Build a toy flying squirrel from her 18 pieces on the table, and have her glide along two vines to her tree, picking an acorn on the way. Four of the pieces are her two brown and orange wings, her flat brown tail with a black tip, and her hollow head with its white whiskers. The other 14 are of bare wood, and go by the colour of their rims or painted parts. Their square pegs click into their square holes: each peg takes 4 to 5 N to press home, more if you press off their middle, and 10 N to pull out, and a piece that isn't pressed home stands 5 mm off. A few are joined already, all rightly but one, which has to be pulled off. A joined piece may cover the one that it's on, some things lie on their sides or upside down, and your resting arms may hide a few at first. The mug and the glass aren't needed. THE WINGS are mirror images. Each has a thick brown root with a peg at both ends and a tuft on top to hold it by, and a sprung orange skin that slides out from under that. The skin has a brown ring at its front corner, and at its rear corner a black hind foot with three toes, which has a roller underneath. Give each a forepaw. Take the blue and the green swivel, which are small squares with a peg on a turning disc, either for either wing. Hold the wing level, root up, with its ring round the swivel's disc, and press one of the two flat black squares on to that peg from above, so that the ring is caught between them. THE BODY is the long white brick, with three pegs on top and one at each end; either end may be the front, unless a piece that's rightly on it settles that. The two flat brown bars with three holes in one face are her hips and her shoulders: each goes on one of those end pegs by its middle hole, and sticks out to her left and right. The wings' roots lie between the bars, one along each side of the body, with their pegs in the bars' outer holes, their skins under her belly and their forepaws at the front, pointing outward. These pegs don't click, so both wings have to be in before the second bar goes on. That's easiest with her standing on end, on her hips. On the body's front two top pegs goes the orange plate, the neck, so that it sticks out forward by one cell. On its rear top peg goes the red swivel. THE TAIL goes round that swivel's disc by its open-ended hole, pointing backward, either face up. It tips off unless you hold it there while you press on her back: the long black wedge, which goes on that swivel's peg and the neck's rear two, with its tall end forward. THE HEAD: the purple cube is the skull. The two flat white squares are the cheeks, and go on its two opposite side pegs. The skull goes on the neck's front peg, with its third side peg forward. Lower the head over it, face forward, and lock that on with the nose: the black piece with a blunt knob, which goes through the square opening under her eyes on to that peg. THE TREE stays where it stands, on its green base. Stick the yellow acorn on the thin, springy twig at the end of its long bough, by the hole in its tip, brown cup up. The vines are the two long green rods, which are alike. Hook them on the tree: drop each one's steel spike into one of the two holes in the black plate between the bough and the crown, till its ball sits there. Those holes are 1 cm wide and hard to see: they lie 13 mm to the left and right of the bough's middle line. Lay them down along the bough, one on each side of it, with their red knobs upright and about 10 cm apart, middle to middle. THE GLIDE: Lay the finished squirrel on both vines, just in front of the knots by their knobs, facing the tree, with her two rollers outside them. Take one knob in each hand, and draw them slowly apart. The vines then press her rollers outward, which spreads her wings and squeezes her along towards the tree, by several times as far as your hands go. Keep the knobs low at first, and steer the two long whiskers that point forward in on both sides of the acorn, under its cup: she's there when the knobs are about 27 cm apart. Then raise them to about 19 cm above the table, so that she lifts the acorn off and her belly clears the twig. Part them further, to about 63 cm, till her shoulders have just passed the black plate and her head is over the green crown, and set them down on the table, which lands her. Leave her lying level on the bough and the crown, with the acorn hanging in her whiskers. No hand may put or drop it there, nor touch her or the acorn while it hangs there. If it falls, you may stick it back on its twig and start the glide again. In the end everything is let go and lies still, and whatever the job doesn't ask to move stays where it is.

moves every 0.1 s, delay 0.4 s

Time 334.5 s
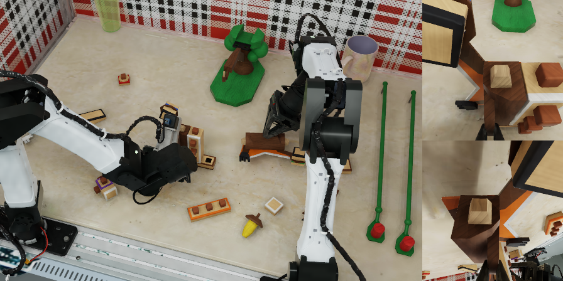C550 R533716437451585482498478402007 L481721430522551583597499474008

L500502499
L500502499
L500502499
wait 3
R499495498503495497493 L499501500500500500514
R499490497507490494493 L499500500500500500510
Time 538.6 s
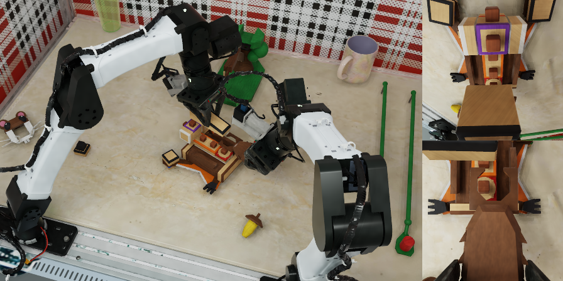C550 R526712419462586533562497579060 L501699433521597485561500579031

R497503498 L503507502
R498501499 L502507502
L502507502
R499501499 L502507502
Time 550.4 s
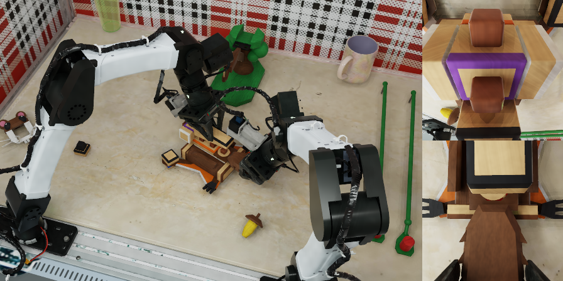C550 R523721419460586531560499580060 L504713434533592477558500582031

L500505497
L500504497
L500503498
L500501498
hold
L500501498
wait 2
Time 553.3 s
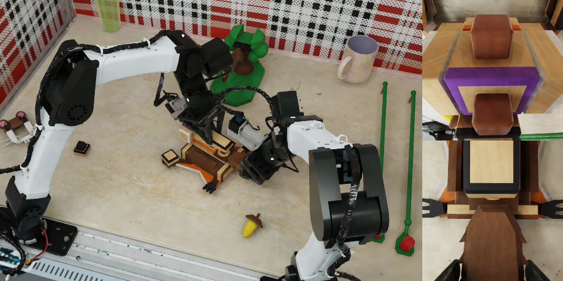C550 R523721418460586531560500580060 L503715433532592476559501581031

L502502502
L502503502
L502504502
L502507501
L502509501
L491528501500500507490
L482547500499500514490
L472561499498500520490
L463575497497500526490
L459579497496500529490
L457581496496500530490
L457577497497500529490
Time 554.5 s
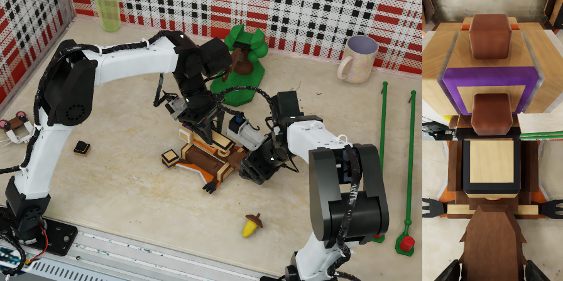C550 R523721418460586531560500580060 L503715433533591476559500581031

L458575496497500529490
L474553499498500519490
L489530501499500510490
L496516502499500504490
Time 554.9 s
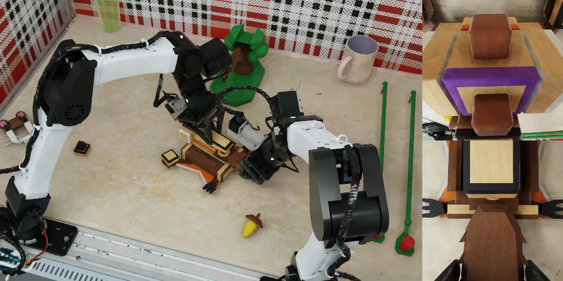C550 R523721418460586531560500580060 L503715433533591477559499581031

L502507501498500500490
L501508501
L501509501
L501509501
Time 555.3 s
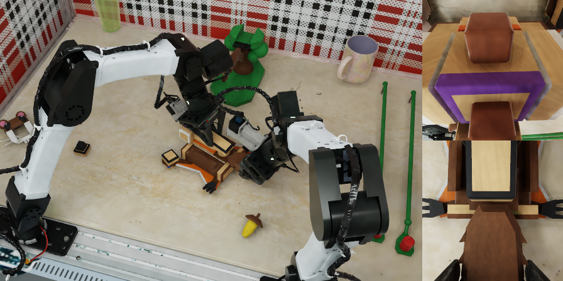C550 R523721418460586531560500580060 L504716433533592477559499580031

L501509501
L501509502
L501509502
L501509501
L501509501
L501507501
L501505501
L502498500
L502492500499500502490
L503487499
L502482499
L499488499
L496496500
L495504500
L495507500
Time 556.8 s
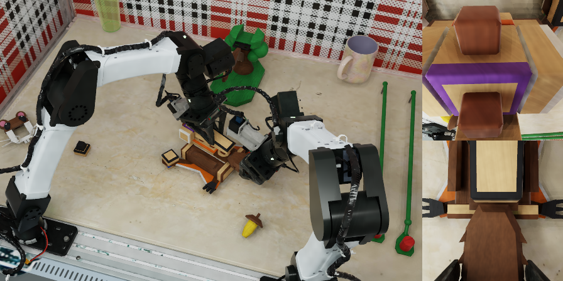C550 R523721418460586531560500580060 L505714433533592477559499580031

L496507500
L497505500
L499503501
L499502501
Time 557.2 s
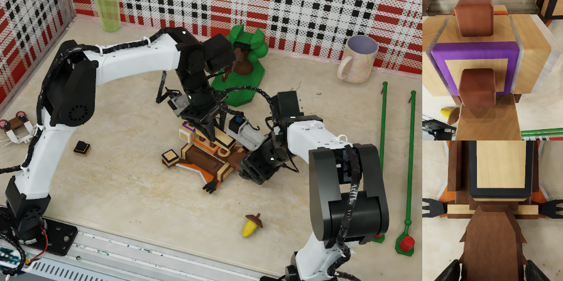C550 R523721418460586531560500580060 L505713433533592477559499580031

hold
hold
hold
hold
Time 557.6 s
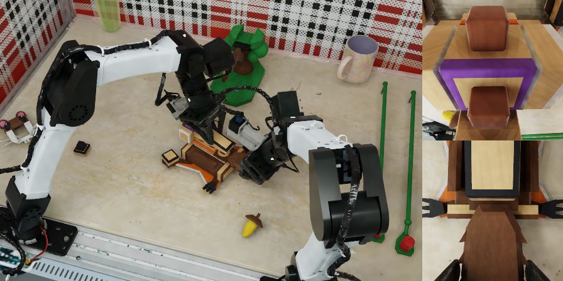C550 R523721418460586531560500580060 L504715433531592476559501580031

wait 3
L500497501
L500495500
L501491500
L503486499
L502489500
L501496500
L498505499
L497508500
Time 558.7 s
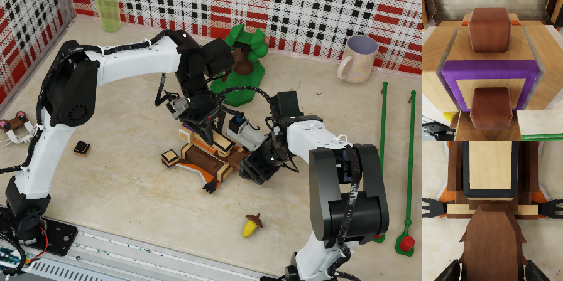C550 R523721418460586531560500580060 L504714433531592476560501580031

L497509500
L498508500
L500505502
L500504502
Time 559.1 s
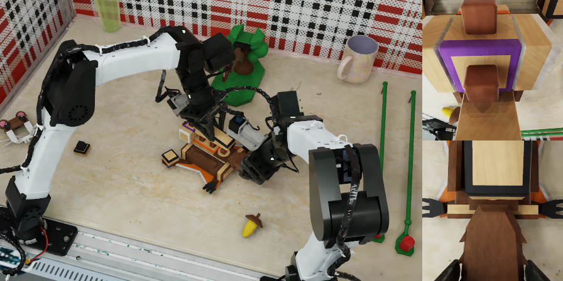C550 R523721418460586531560500580060 L504712433532592476560500580031

L500503502
L499503502
L499502502
L499502501
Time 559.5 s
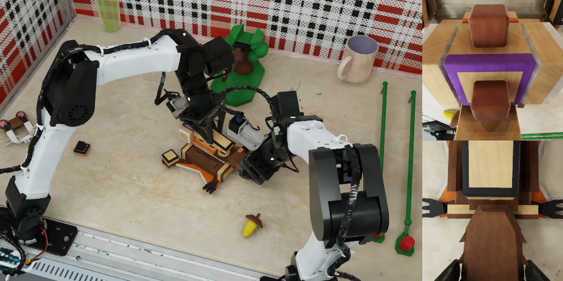C550 R523721418460586531560500580060 L504714433531592476560501580031

L500502501
L500502501
L500502501
L500502501
L500502501
L500502501
L500502501
L499502501
L499502501
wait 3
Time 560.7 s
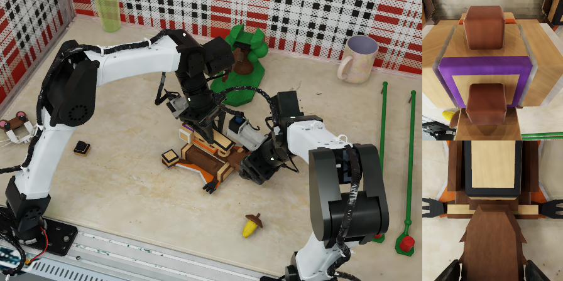C550 R523721418460586531560500580060 L504714433532592476560500580031

L500499500500500499490
L501497499499500497490
L502494498496500494490
L504489497494500491490
L504489497494501490490
L504491497496501491490
L503495498498501493490
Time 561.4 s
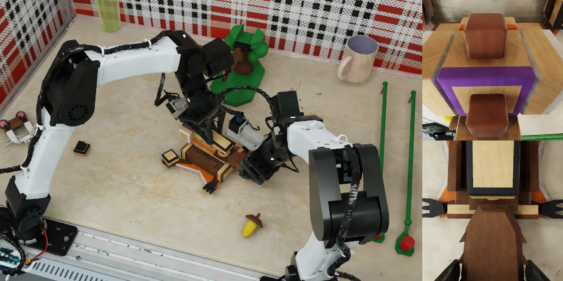C550 R523721418460586531560500580060 L504715433532592476559501580031

L502499499499501495490
L502500499500501497490
L501501499
L501503499
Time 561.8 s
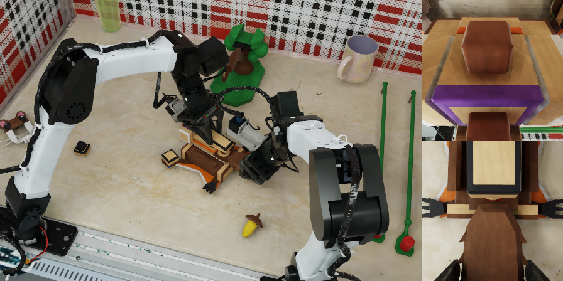C550 R523721418460586531560500580060 L504715433537588471559502581031

L501503500
L501503499
L501503499
L501503499
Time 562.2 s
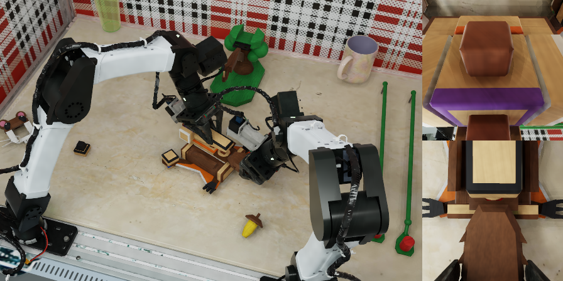C550 R523721418460586531560500580060 L504715433539587470559501581031

L501503499
L501503499
L501503499
L501503499
L501504499
L501505499
L501506499
L502507499
L502509499
L501512499
L491532499499500507490
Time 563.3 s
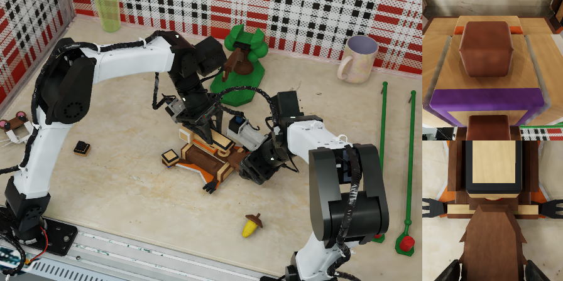C550 R523721418460586531560500580060 L504715433540587471559500581031

L480552498499500515490
L469567497498500522490
L459581494497500528490
L455585494497500531490
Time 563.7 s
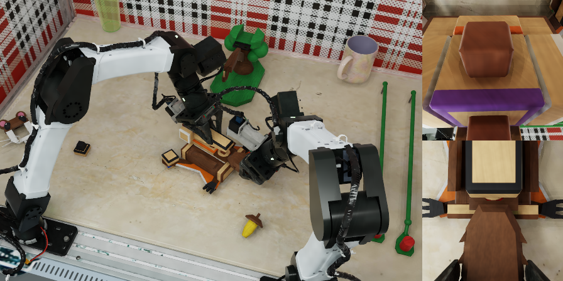C550 R523721418460586531560500580060 L504715433540587471559500581031

L453588494497500533490
L454582495497500531490
L454581495497500531490
L470557497498500521490
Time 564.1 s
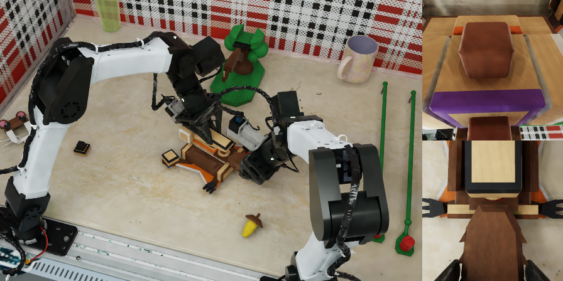C550 R523721418460586531560500580060 L504715433542586471559498581031

L486534500499500511490
L495518500500500505490
L502509500499501501490
L501510500
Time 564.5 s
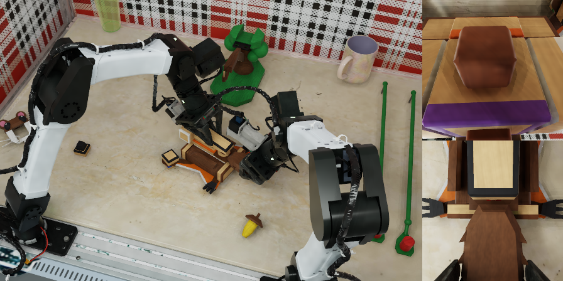C550 R523721418460586531560500580060 L504716433542586471559498581031

L500511500
L500511500
L500511500
L500511500
L500512500
L500512500
L500511500
L500509500
L500507500
L501500499
L502494499
L502489498499501501490
L502484498
L501488498
L501493499
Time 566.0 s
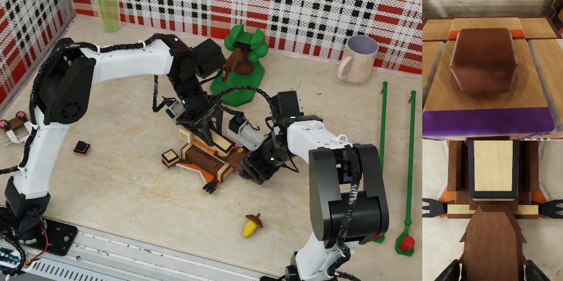C550 R523721418460586531560500580060 L504716433541586471559499581031

L499499499
L499502500
L499503500
L499503500
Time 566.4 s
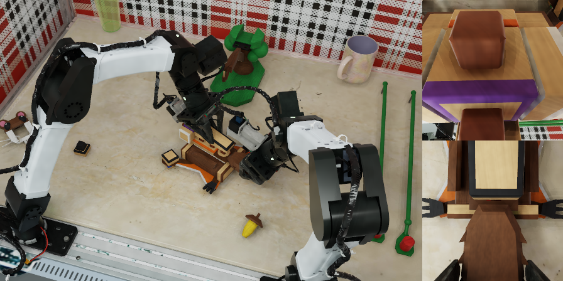C550 R523721418460586531560500580060 L504714433540587470559500580031

L500503500
L500502500
hold
hold
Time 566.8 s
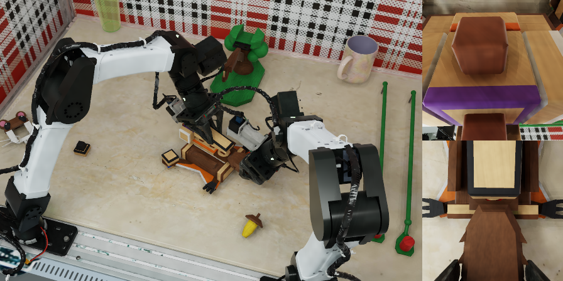C550 R523721418460586531560500580060 L504715433540587470560500580031

hold
hold
L501500500
L501501499
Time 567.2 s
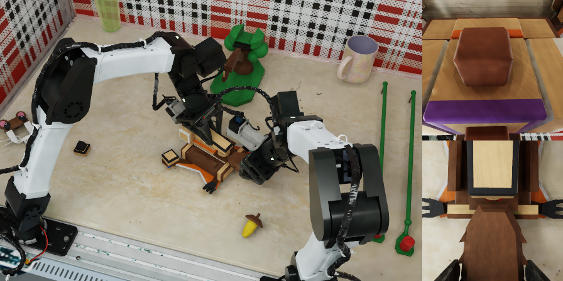C550 R523721418460586531560500580060 L504715433540587470560500580031

L501502499
L501504499
L501505500
L501506500
L491525499499499507490
L480543498498499514490
L470555497498499521490
L460569494497499527490
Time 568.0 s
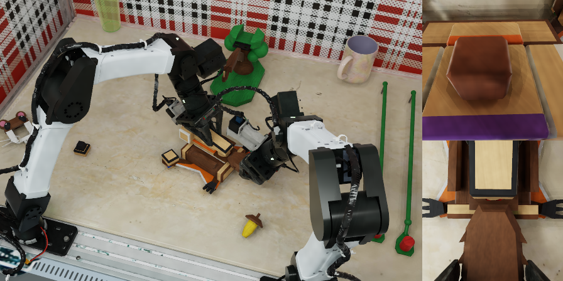C550 R523721418460586531560500580060 L504717433540587470560500580031

L456573494497499529490
L453576494496499531490
L455574494496499530490
L455573494497499530490
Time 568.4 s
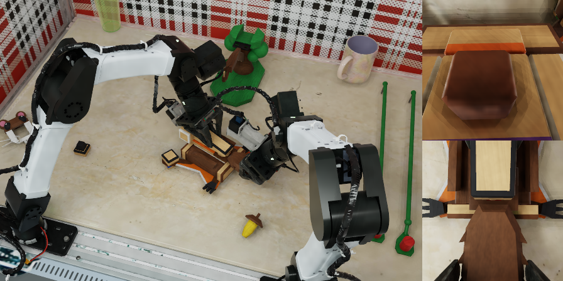C550 R523721418460586531560500580060 L504718433540587470560500580031

L472547497498499519490
L488525499498499509490
L496514500498499504490
L503501499498500498490
L502502499
L501503499
L501504499
L501504499
L501504499
